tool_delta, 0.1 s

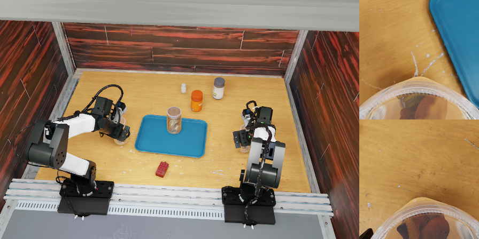R 286 1019 839, -12 82 56, 98 -1 22, 91. L -254 1019 881, 27 82 51, 88 0 -47, 91. Camera 1093, 0 73 68, 100 -1 0

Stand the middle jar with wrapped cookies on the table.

R500499485500500499501 L499500486500499500501
